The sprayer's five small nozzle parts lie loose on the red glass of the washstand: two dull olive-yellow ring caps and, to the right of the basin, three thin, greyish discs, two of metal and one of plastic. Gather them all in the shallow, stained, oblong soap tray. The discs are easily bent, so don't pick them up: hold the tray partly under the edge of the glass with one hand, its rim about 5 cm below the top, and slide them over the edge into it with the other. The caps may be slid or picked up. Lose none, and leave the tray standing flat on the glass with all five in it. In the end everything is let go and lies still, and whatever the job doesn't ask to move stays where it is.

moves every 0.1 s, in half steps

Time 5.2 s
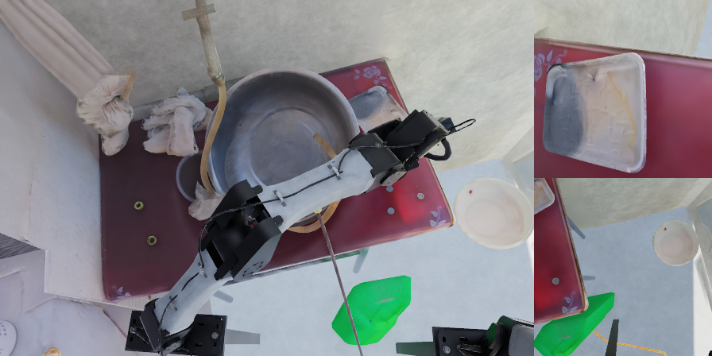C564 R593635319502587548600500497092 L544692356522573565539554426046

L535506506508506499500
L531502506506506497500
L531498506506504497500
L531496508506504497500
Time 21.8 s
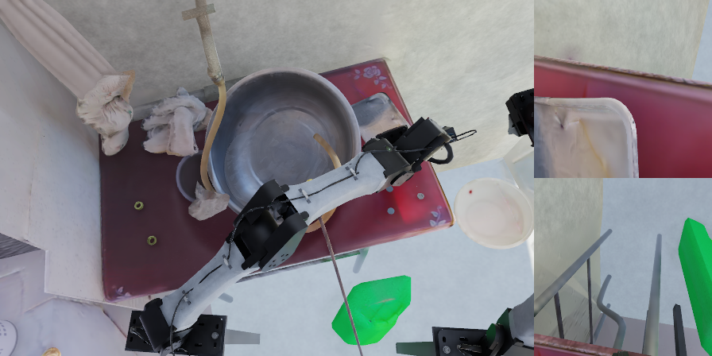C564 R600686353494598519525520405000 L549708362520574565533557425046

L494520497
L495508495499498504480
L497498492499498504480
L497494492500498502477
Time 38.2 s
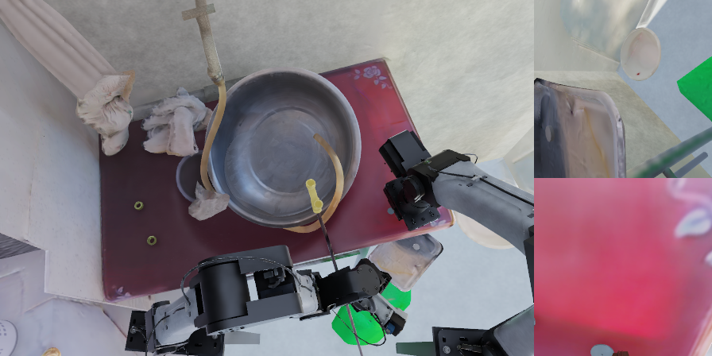C564 R545707321497599510539510408000 L538729288571566524452571448009

R461480541511482509500 L490476499501500494492
R463480538509484509500 L492476499501500494492
R467480534509484507500 L494472499501500494492
R467480534509486507500 L496472499501500492492
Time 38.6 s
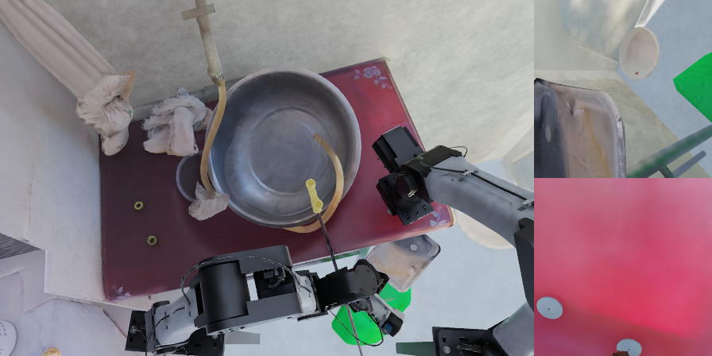C564 R542707324496599512544512411000 L536730288571566524452570448009

R467480534509486507500 L496470499501500492492
R469480534509488509500 L496470499503500494492
R472480531507488509500 L496472499501500494492
R477480525507490507500 L496470499501500494492
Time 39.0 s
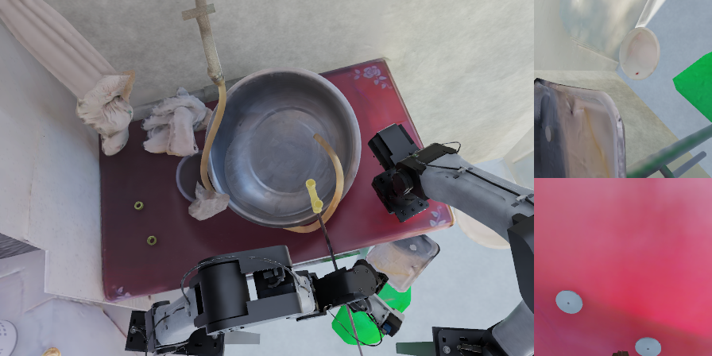C564 R540708326495599513547514413000 L536730288571566524452571448009

R479480524505492507500 L496470499501500494492
R481480522505494507500 L502474500503500494492
R481480522505496507500 L500482500
R481480520505496507500 L498484500
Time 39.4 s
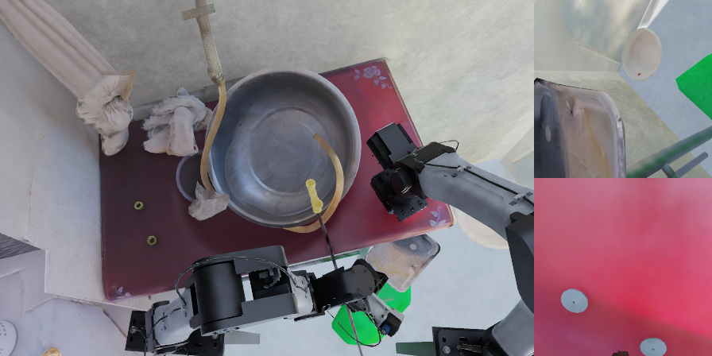C564 R539707327494599513549514414000 L536728288572565524453571448009

R484480518505496507500 L500486500
R486484512505496507500 L502490500
R491490505 L500496500
R495492505
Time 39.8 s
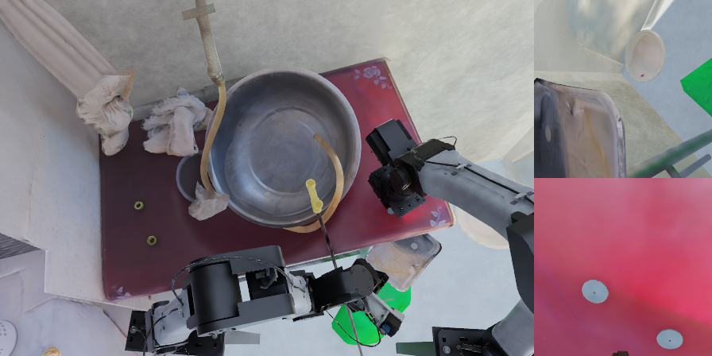C564 R538706328492599514550516415000 L536726288573564524454572448009

R495492505
R497492506
R499494504
R500494502
R500496502
R500496502
R500496500
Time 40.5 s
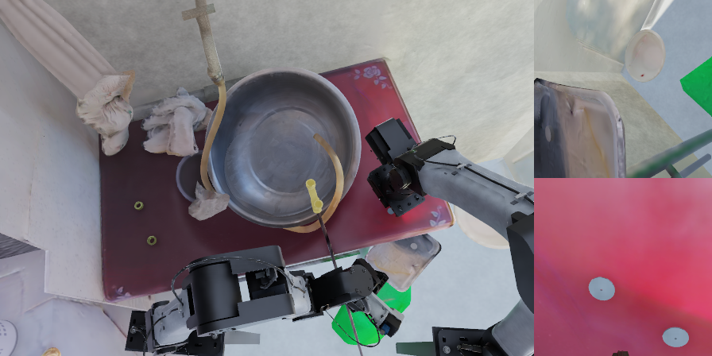C564 R537706329491598515550517415000 L536726288573564524454572449009

R502496500
R502496500
R500496500
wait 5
R500510500
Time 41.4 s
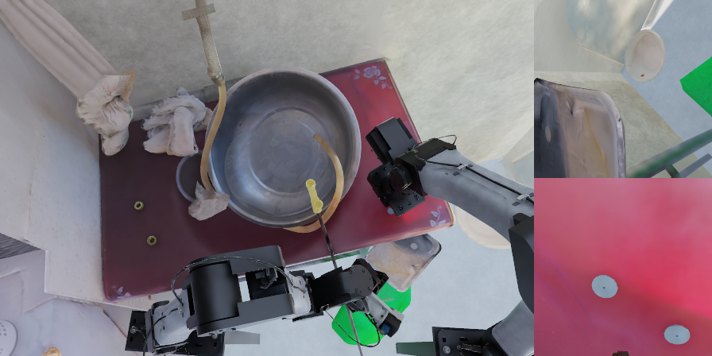C564 R537705329490598516550518415000 L536726288573564524454572449009

R498518502
R500526498
R505534493494500497500
R508542485491500495500
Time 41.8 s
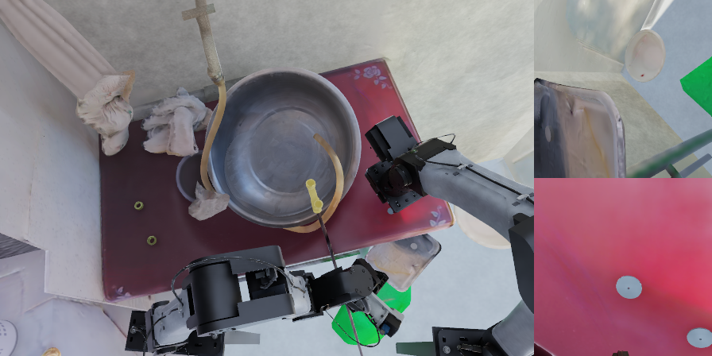C564 R536704332488597520549523416000 L536726288573564524454572449009

R510548481489500495500
R513552477487500494500
R513556473485500492500
R521556460485500492500
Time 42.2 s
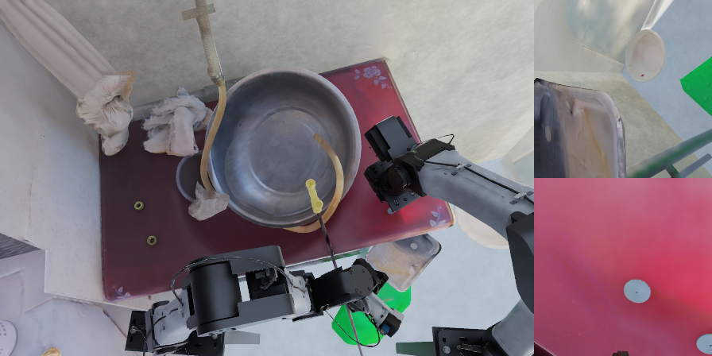C564 R535706332488597521549524416000 L536726288573564524454572449009

R526552451485500492500
R532546440485500492500
R531532443491500495500
R533518444494500497500
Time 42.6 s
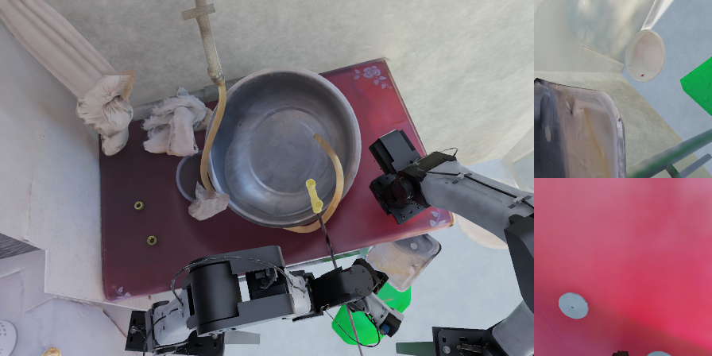C564 R538710326490598517550520415000 L536726288573564524454572449009

R534512442
R536514436491500495500
R537518434487500492500
R539520434481500490500
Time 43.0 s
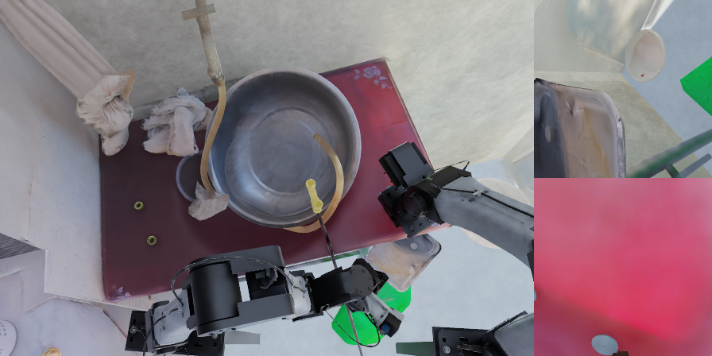C564 R542709319490598516550519415000 L536726288573564524454572449009

R539520430475500487500
R538520436475500487500
R536520440479500487500
R536518442485500490500
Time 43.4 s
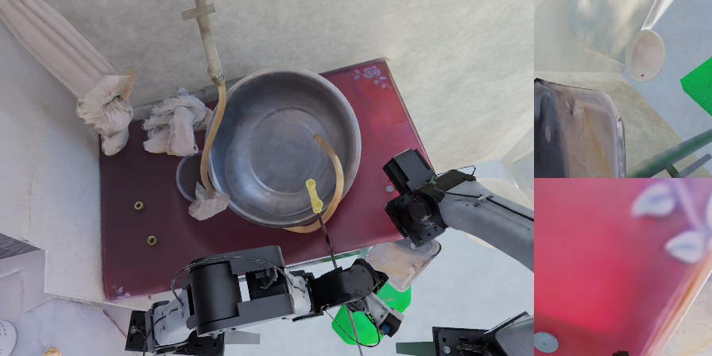C564 R546710312494599508550510414000 L536726288573564524454572449009

R538516440489500493500
R530496451491500493500
R525476465491500493500
R509472505495504495500
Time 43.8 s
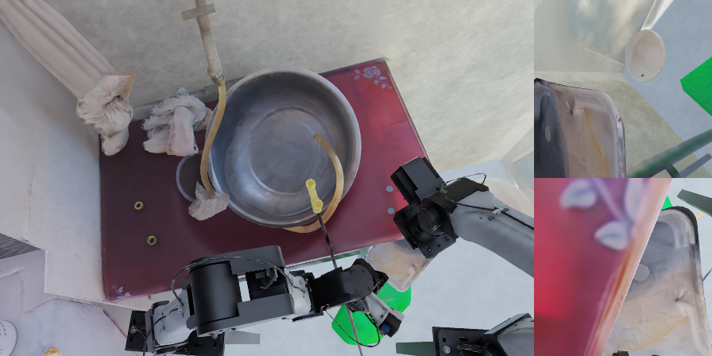C564 R549707305496600505550506414000 L536726288573564524454572449009

R492470547500510498500
R488476561504512501500
R490500561500516498500
R492518562498518498500
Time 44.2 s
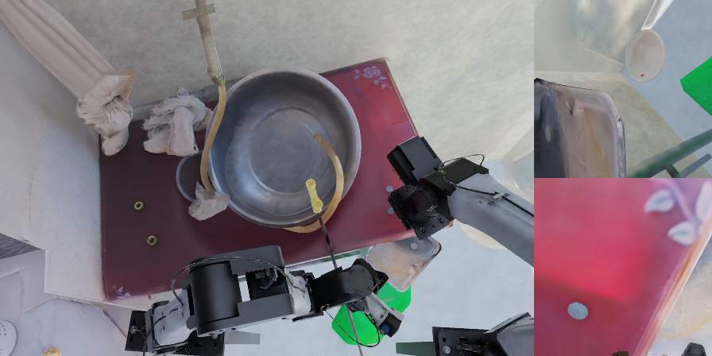C564 R545702316494599510547512413000 L536726288573564525454572449009

R492522565497520496500
R489520575500522498500
R488518577502522498500
R491520573502522498500
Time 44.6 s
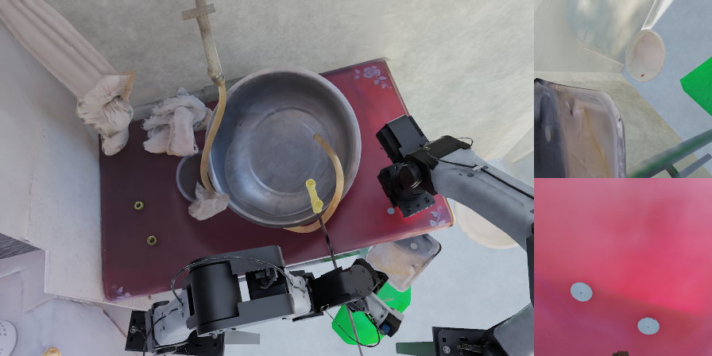C564 R542702326493599513541515410000 L536726288573564525454572449009

R500522548499518496500
R503524541499516496500
R503524539499514496500
R503524541499514496500
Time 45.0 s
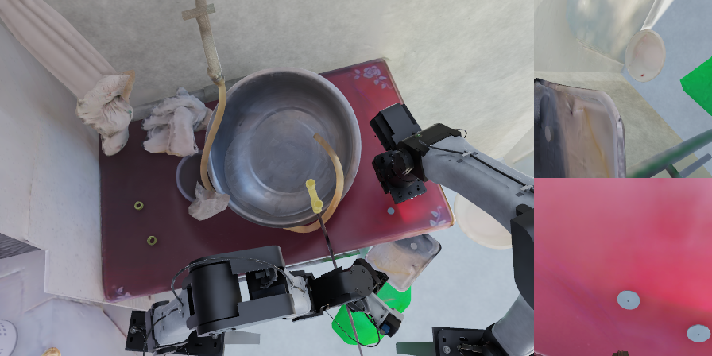C564 R539702335492598516534518408000 L536726288573564525454572449009

R506524535497512496500
R506524529497512496500
R507526525497510496500
R509526521497510494500
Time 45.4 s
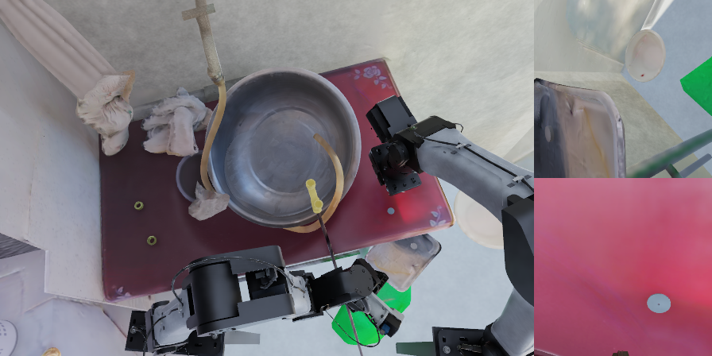C564 R538702339492598518532519407000 L536726288573564525454572449009

R509526521497510494500
R509526523497510496500
R509526521495510495500
R510526513495508495500
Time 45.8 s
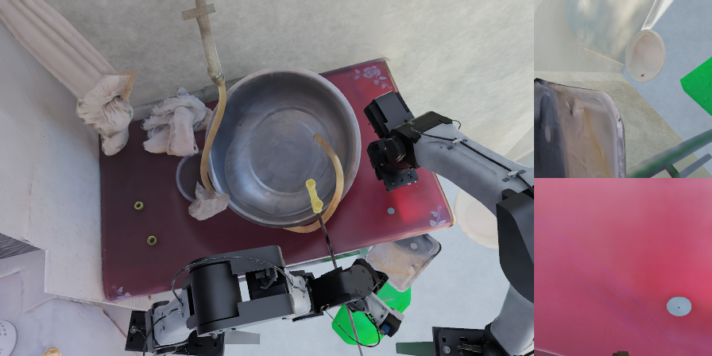C564 R537702342492598519530521407000 L536726288573564525454572449009

R513526508495506493500
R514528504495506493500
R514528504493506493500
R514528502493506495500
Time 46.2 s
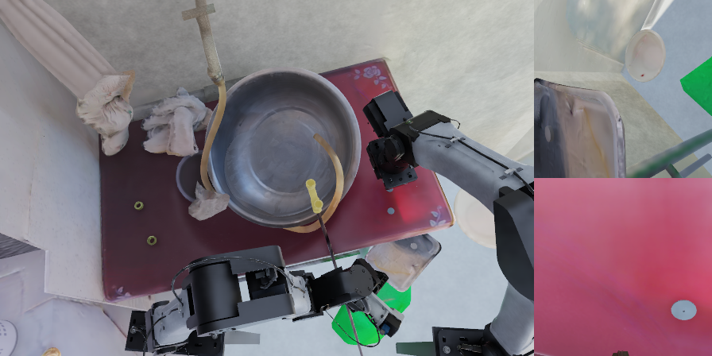C564 R537703342493598518529520406000 L536726288573564525454572449009

R512522502495504495500
R508512499
R504506499
R502504498
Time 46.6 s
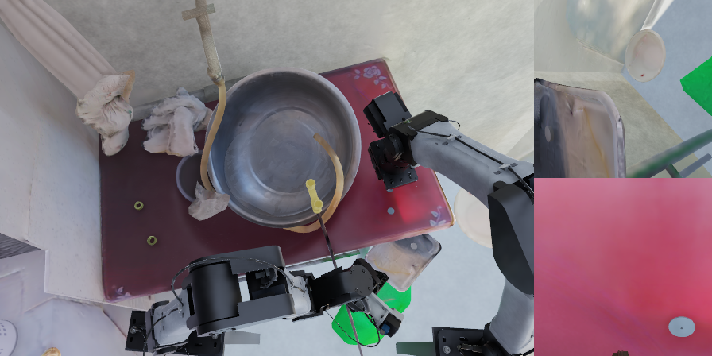C564 R538705343495598517528518406000 L536726288573564525454572449009

hold
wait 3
R500508500500484500500
R502516498500468500500
R500522498500470500500
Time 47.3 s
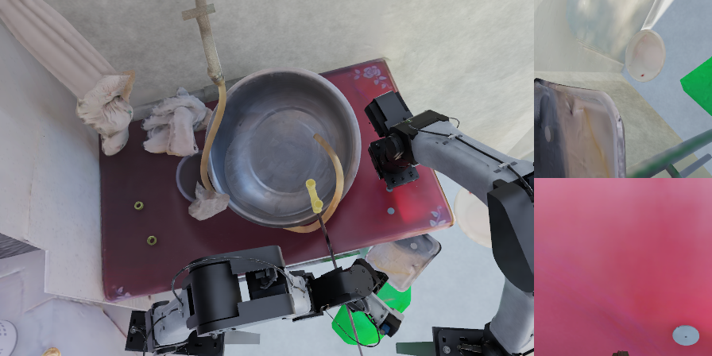C564 R539706343495598518531518407000 L536726288573564525454572449009

R499526492498478502500
R498528484494486501500
R501530480492490501500
R501532480494492501500
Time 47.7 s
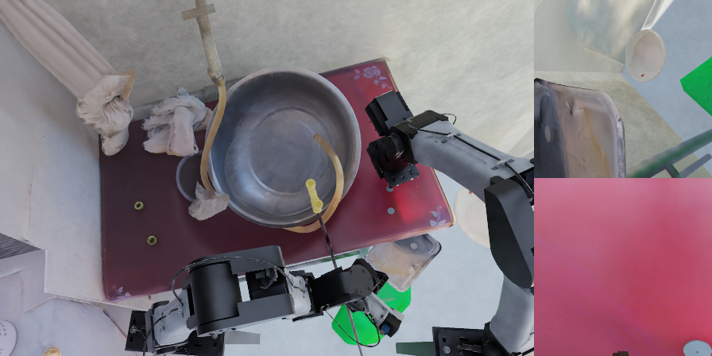C564 R539707345494598519538520410000 L536726288573564525454572449009

R501534480494494501500
R501536478492494501500
R501530476492494501500
R501524476494494501500
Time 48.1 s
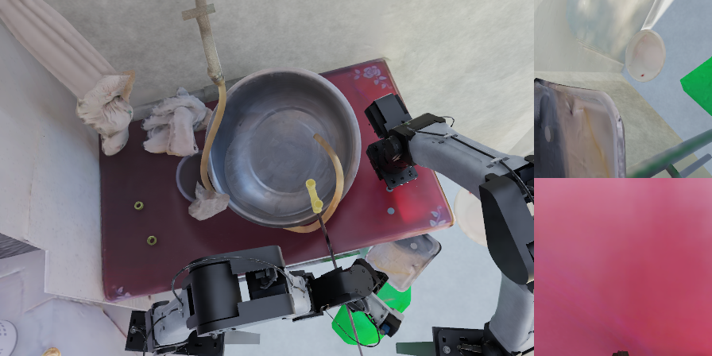C564 R539710345494598518538520410000 L536726288573564525454572449009

R501518478494496501500
R501516480494496501500
R501516480494496501500
R501516480494496501500
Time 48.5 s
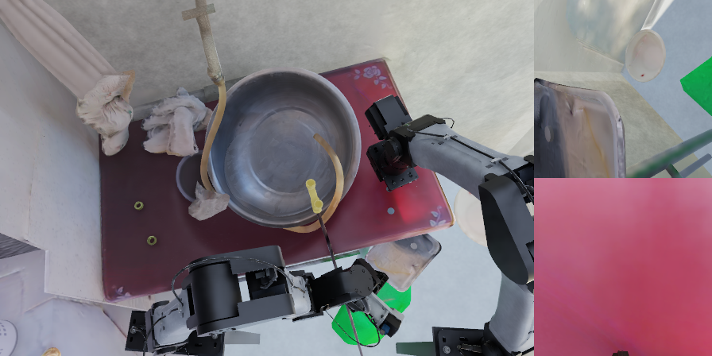C564 R539710345494598518539519410000 L536726288573564525454572449009

R500512484496496501500
R499506490
R499508490
R505506478
